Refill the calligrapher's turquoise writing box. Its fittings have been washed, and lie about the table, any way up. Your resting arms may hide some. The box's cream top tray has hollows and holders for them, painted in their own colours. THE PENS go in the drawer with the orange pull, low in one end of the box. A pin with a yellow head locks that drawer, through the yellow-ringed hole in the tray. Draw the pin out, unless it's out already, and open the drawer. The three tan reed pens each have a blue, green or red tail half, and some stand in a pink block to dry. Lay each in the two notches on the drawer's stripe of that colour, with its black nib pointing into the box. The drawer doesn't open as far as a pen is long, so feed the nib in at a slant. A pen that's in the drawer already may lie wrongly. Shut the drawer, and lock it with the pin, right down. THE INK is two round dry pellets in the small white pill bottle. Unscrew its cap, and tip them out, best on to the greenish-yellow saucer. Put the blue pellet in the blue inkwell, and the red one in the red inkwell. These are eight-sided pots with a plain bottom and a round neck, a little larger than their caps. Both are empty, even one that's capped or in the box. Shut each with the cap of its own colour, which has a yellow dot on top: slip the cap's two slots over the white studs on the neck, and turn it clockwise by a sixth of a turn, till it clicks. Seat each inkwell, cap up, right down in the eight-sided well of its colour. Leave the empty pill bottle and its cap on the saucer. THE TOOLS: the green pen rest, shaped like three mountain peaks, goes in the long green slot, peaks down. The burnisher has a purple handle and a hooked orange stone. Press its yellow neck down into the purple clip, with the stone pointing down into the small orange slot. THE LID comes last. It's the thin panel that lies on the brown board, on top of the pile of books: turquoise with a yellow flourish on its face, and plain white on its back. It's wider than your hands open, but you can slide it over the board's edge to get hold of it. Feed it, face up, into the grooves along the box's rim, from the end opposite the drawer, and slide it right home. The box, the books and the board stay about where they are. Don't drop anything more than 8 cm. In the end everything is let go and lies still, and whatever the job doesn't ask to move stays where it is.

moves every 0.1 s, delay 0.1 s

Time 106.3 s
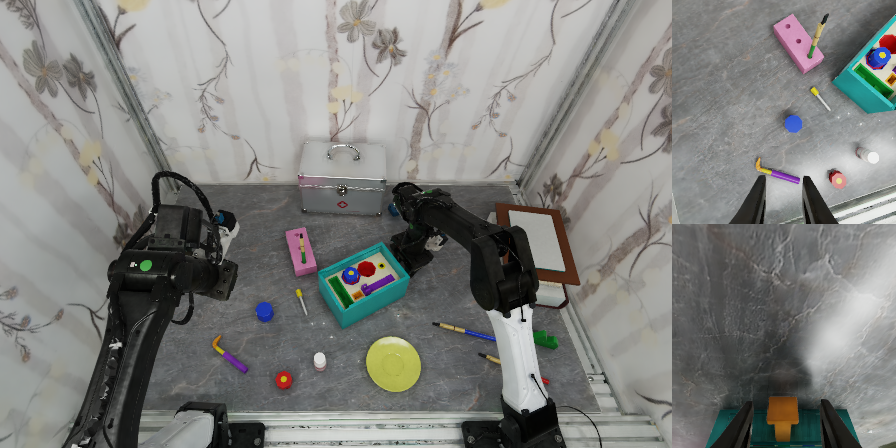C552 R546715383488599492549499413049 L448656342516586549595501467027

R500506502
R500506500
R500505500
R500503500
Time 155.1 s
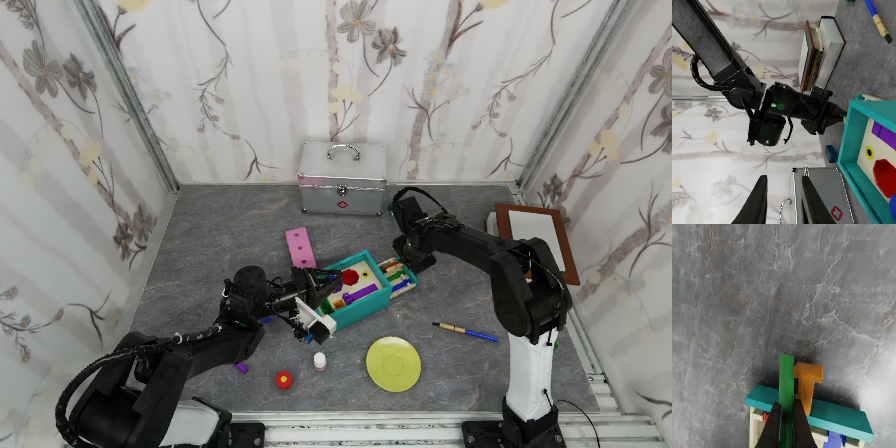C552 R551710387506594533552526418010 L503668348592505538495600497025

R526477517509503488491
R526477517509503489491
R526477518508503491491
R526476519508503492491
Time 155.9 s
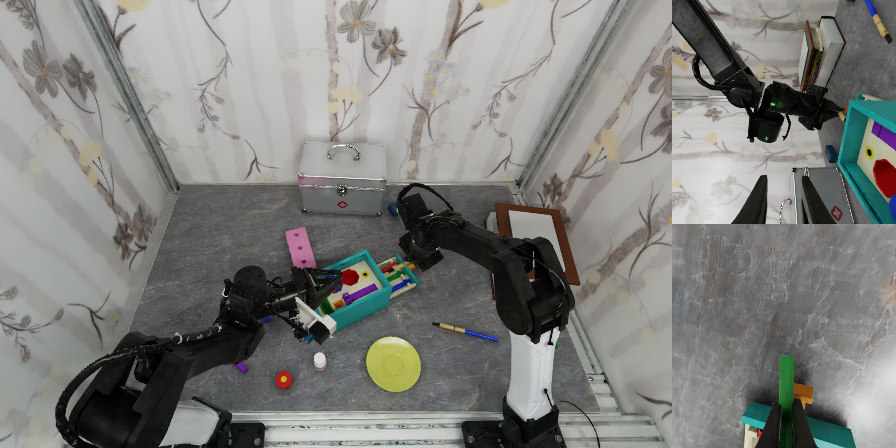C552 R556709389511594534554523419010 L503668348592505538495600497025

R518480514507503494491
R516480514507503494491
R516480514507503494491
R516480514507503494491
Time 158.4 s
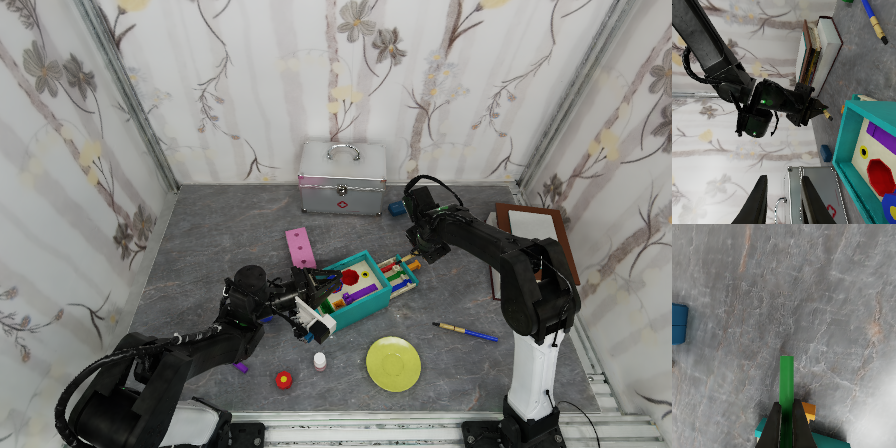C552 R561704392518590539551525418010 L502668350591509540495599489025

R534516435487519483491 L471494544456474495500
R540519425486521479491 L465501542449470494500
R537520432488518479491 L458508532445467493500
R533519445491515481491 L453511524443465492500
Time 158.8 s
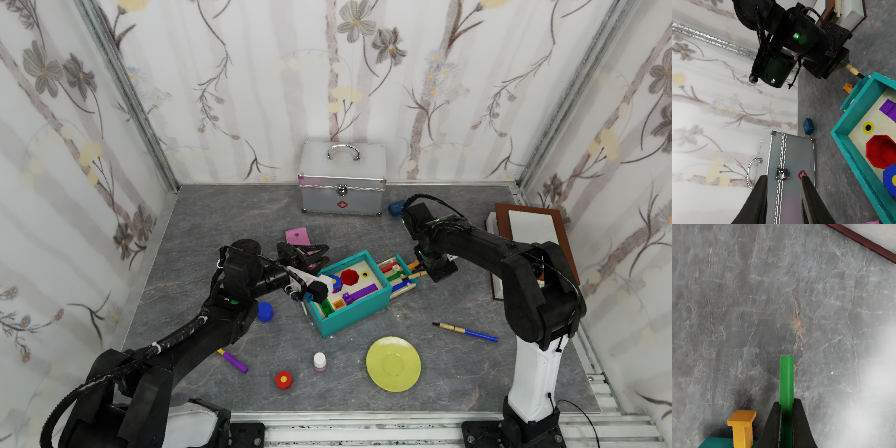C552 R571711373538590522536507407010 L491662365576525560512585449025

R525513463494510485491 L448510511444463491500
R518509473496506489491 L446508501445461490500
R512504482497503492491 L443507487447459489500
R509503485497501493491 L442506477448457489500
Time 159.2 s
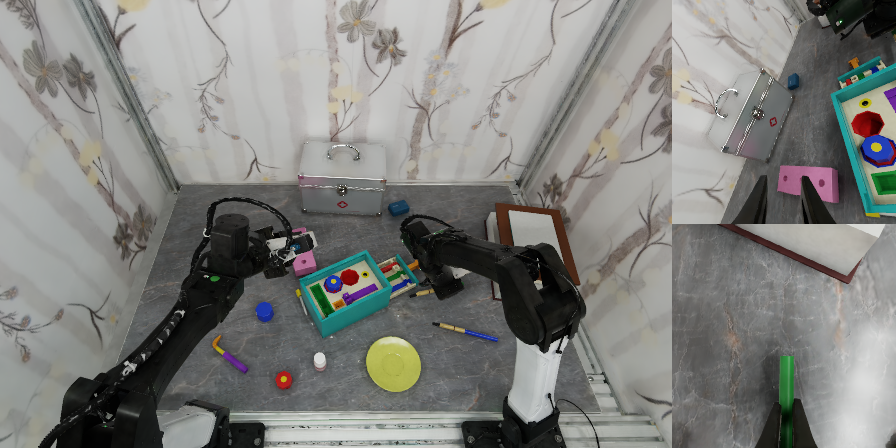C552 R575713368546587517529504404010 L475660368556548568545551427025

R507502487497500494491 L440505463450455490500
R506501488496499494491 L440502452452453490500
R506502488496499495491 L442501440455453491500
R506501488496499495491 L445499432458453492500
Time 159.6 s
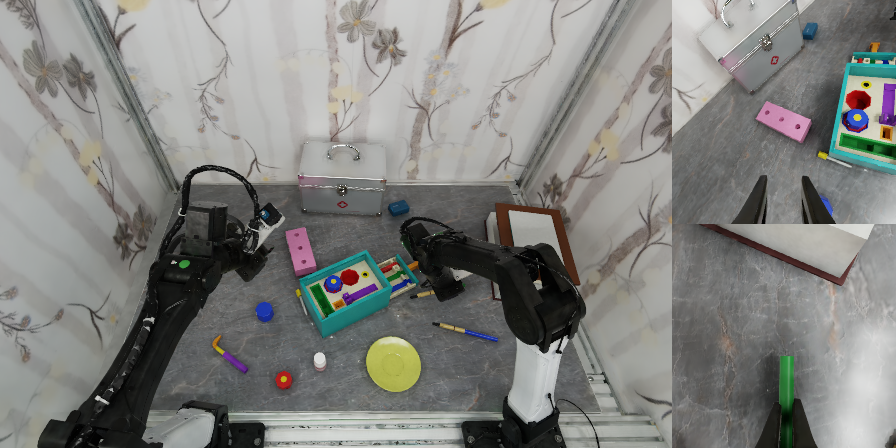C552 R576713367547586517529504404010 L458656357532570563579517441025

R505502488496499496491 L457502438465462495500
R504500491497500497491 L468504447472470497500
R503499495 L481508464481482498500
R502499498 L489507477488489499500
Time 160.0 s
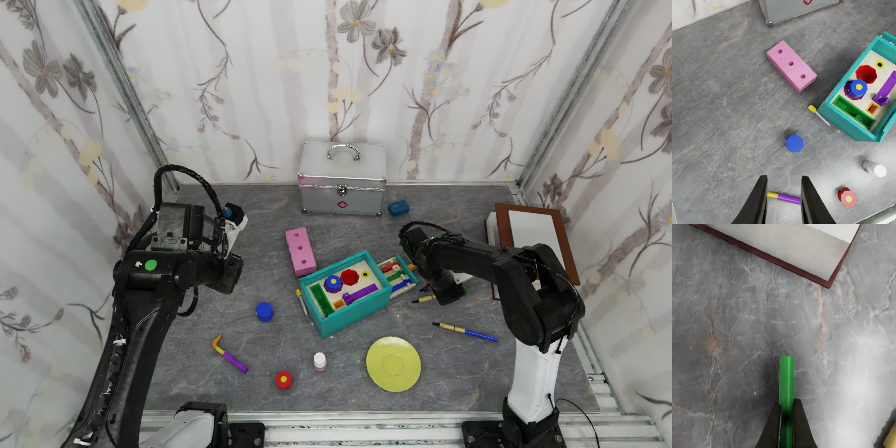C552 R577714365550585515529500404010 L449655345519583553593502462025

L494503488493494500500
L497499493497497500500
L498498496
L499496498
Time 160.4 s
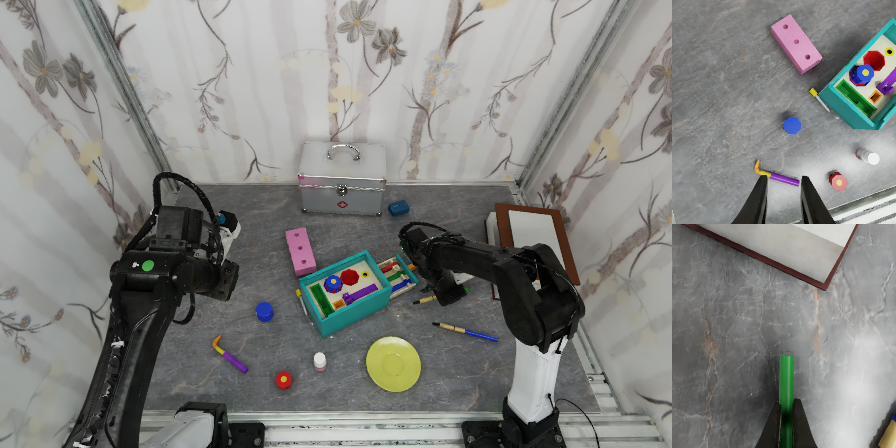C552 R577714365550585515529500404010 L448657342517585549594500466025

L499496499
L499497499
hold
hold
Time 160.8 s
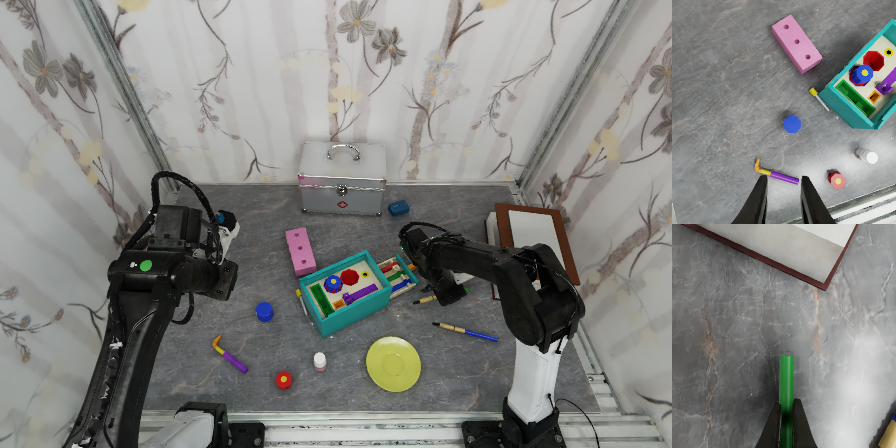C552 R577714365550585515529500404010 L448656342517585549594500467025

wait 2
R500503500500500498491
R500506500501499495491
R501509500502499493491
R500510500501499494491
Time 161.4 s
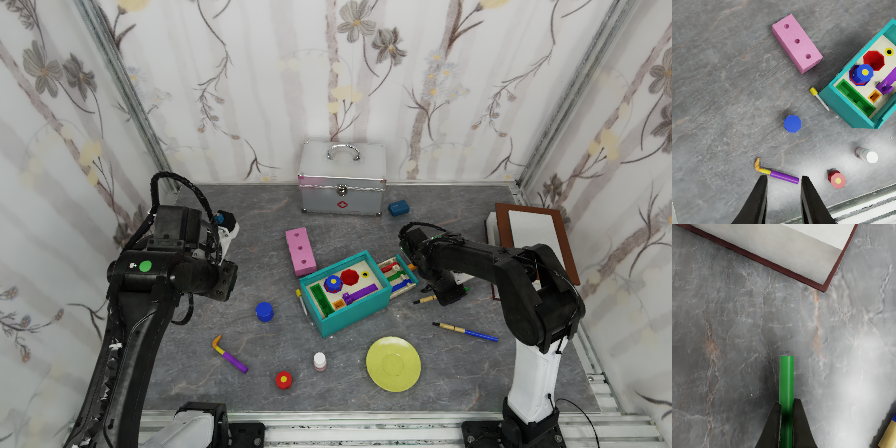C552 R577713364552584516529500404010 L448656342517585549594500467025

R500510502501500495491
R500509503500500497491
R500510502
R499509502
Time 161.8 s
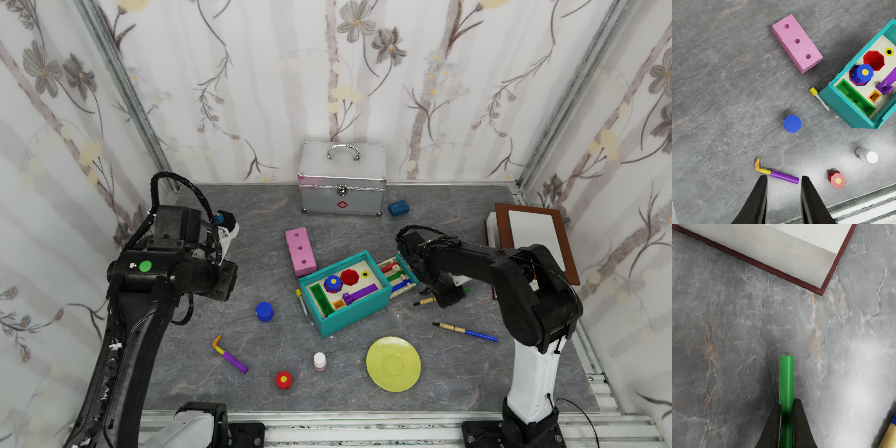C552 R578714364554582517529501404010 L448656342517585549594500467025

R499509502
R499508502
R498505502
R499501502
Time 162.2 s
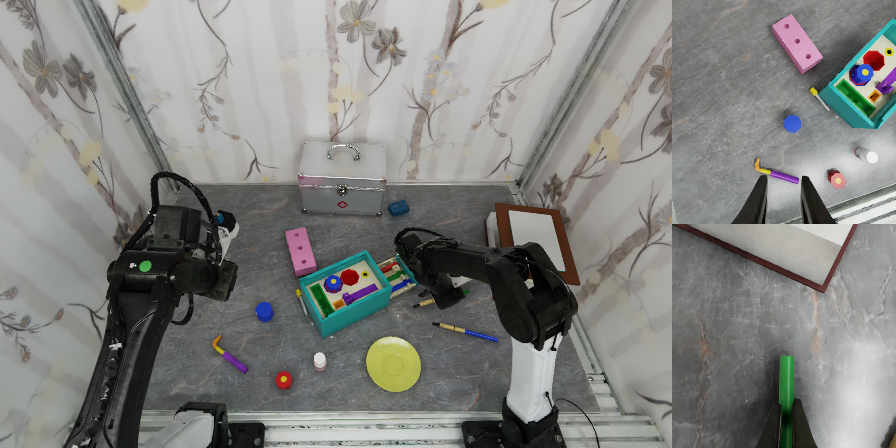C552 R578716364555582516529499404010 L448656342517585549594500467025

R499499502
R499499501
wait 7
R500499501500500500519
R500499500500500500519
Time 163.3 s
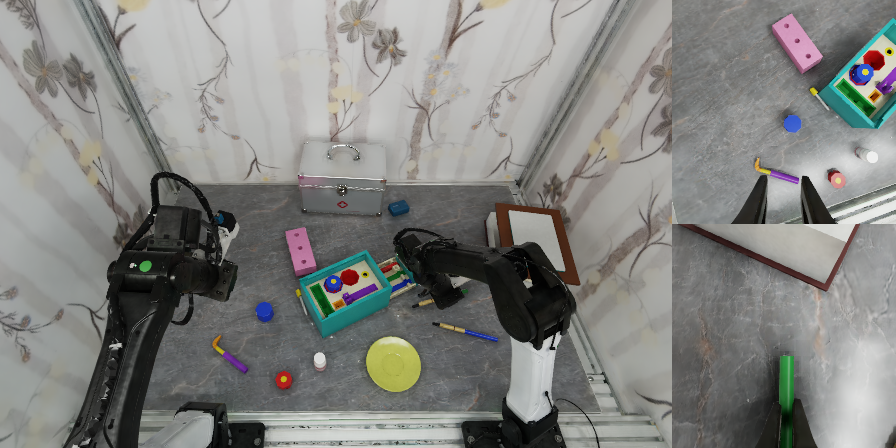C552 R577716365555582517530500404019 L448656342517586549594500467025

R500499500500500500516
hold
hold
hold
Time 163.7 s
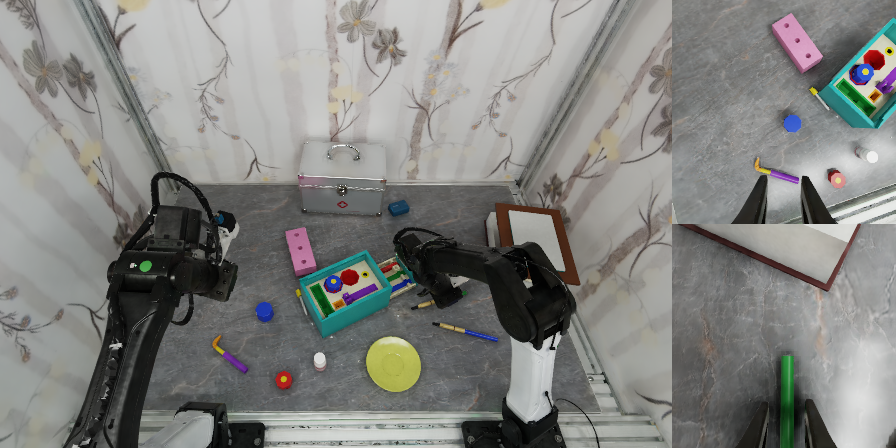C552 R577716365555582517530500404027 L448656342517585549594500467025

R498497499
R496494498
R489485498
R484477498
R474469508498498501522
R469466516497496502522
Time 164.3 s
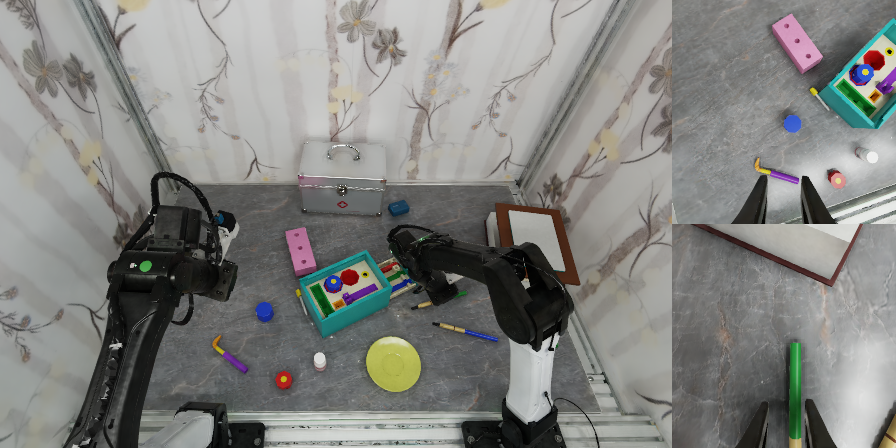C552 R571710367554582520531502405037 L448656342517585549594500467025

R462474530495493504513
R459486536491490504500
R463504531489489504500
R469516524488488504500
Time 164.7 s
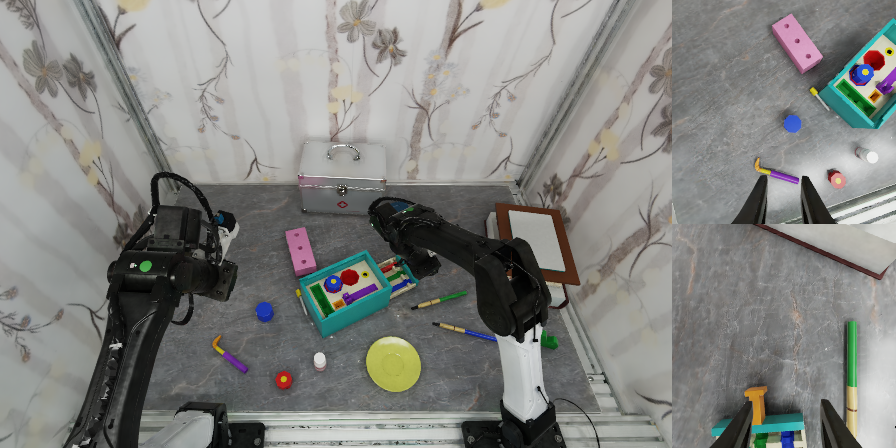C552 R557700383548584527538508408049 L448656342517585549594500467025

R481520509489490502500
R487518503490493502500
R492513498493495502500
R494508498494497502500
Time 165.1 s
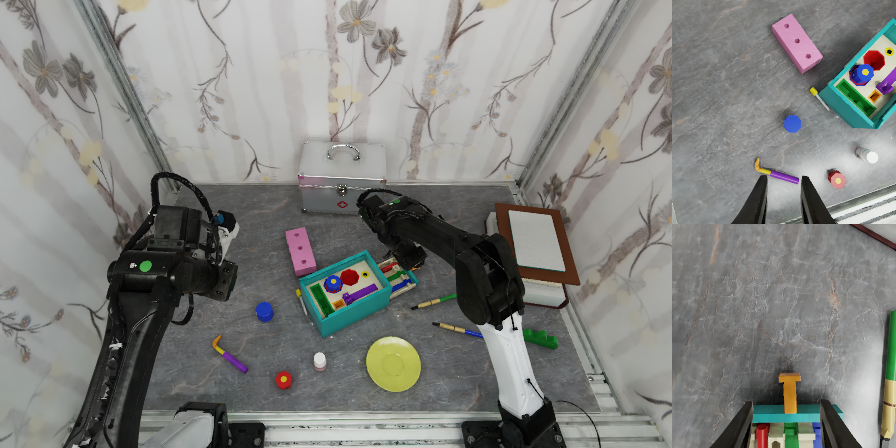C552 R552705387546586524544502410049 L448656342517585549594500467025

R496506497495497502500
R496506497496498502500
R497507496496498502500
R497507496496499502500
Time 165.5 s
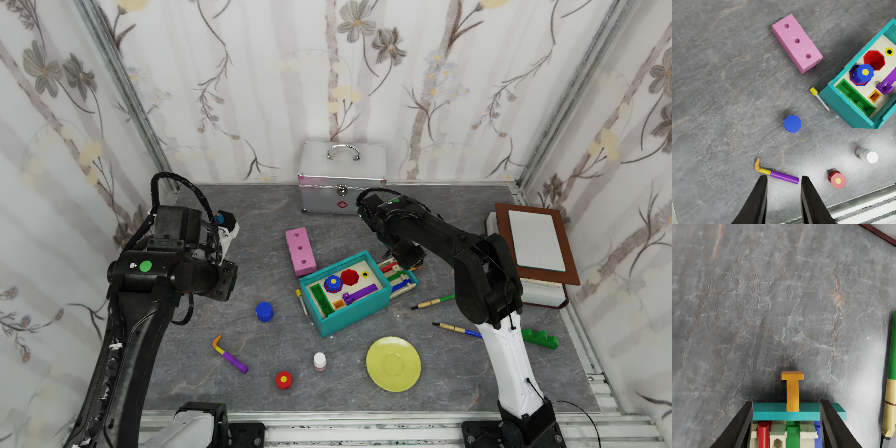C552 R552705387545586524545502411049 L448656342517585549594500467025

R498507496497499501500
R499506497
R500504498
R500503498
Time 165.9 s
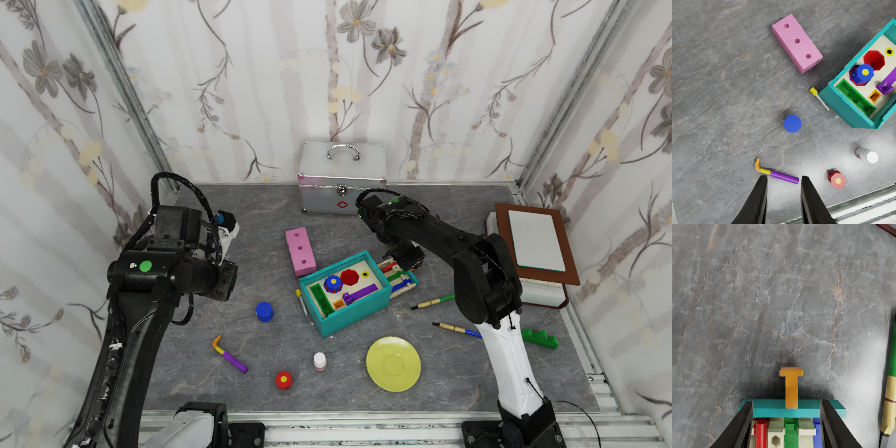C552 R551706386544587523546500411049 L448656342517585549594500467025

R500502498
hold
hold
hold
hold
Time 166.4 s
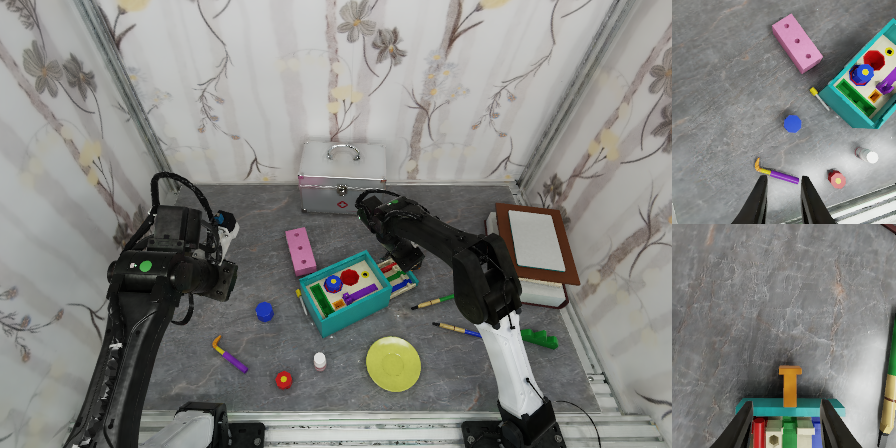C552 R551706386544587522546500411049 L448656342517585549594500467025

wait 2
R508508504
R515516508502500501500
R518522508501500500500
R517521511
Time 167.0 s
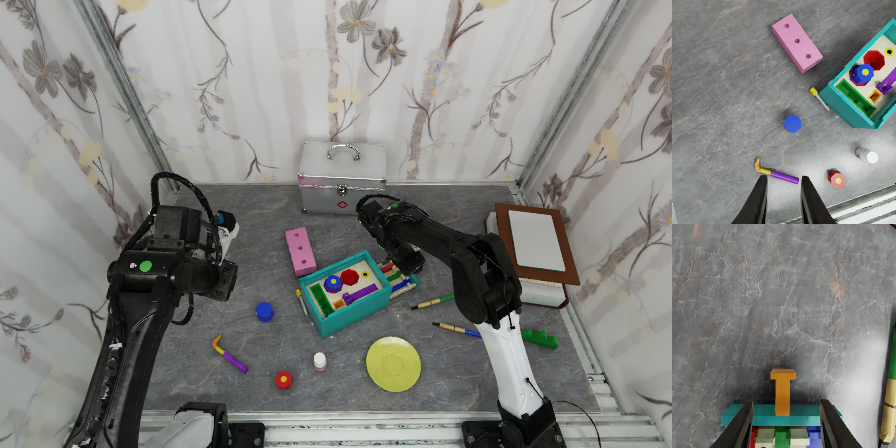C552 R554712384545587519546496411049 L448656342517585549594500467025

R510511515504500502500
R504507514504499502500
R501503512504499502500
R501501509503500501500
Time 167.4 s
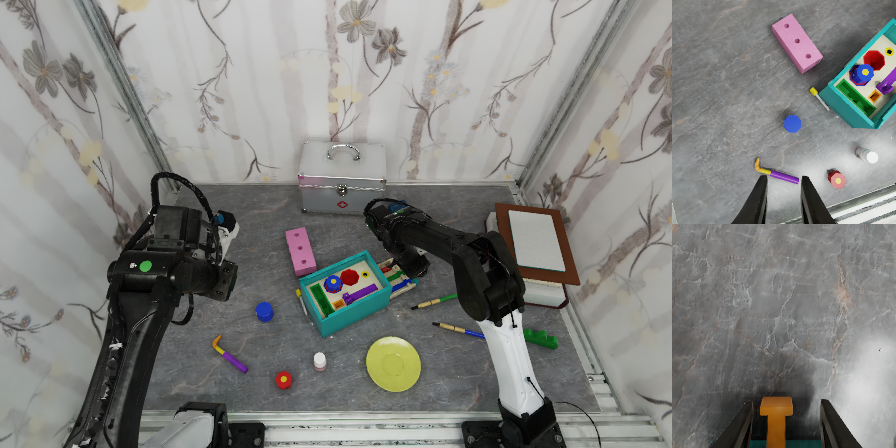C552 R556715386544587521547498412049 L448656342517585549594500467025

R502501506
R502500506
R502499506
R502499506
R502498506
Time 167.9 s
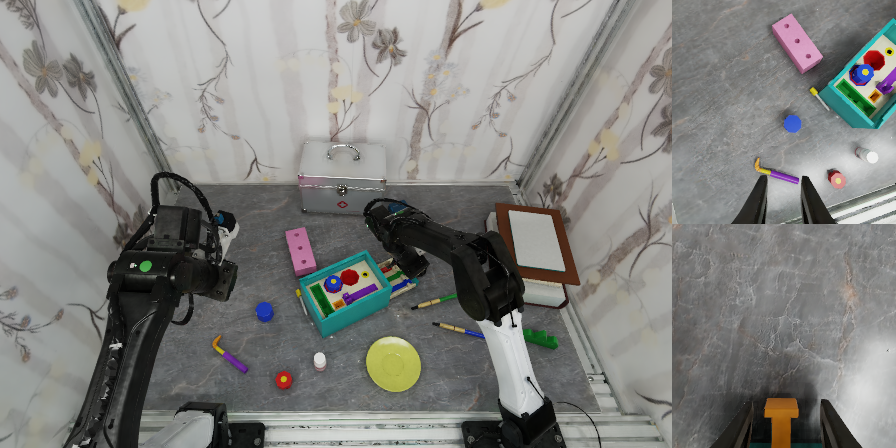C552 R556716387544587522547498412049 L448656342517585549594500467025

R502498505
R501498504
R500498503
R499498502
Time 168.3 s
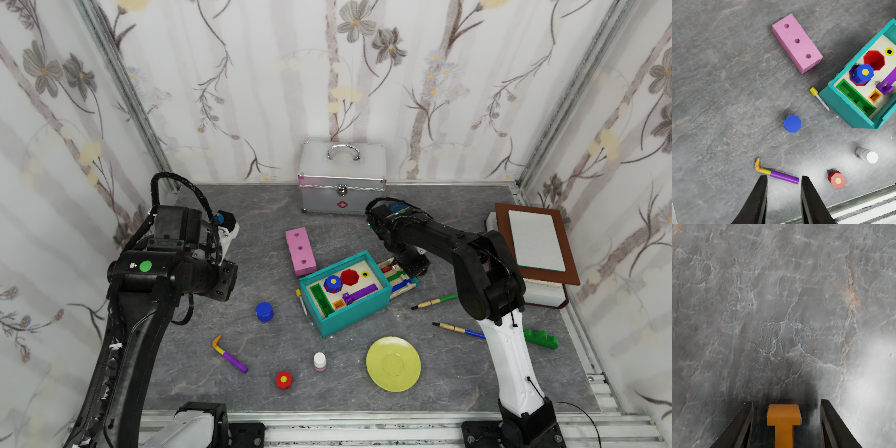C552 R557716387544587522546499411049 L448656342517585549594500467025

R499498502
R499498502
hold
hold
hold
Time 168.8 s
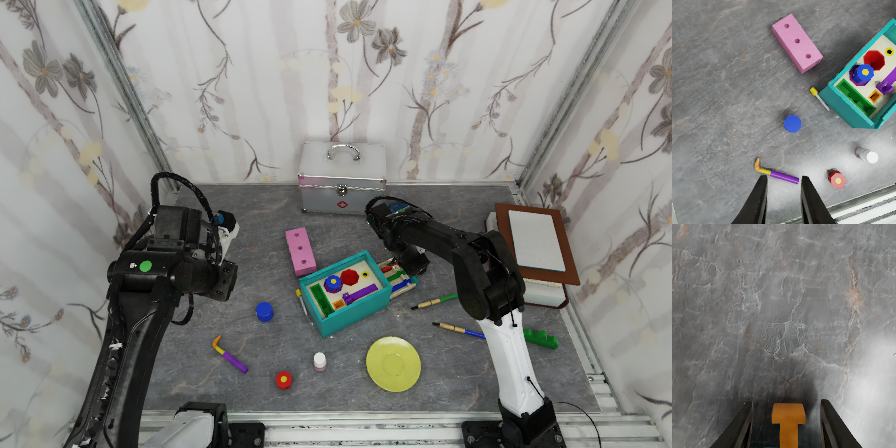C552 R556716388543587522546500411049 L448656342517585549594500467025

hold
R501500499500499500460
R501500499500499500460
R501500499500500500468
R500500499500500500478
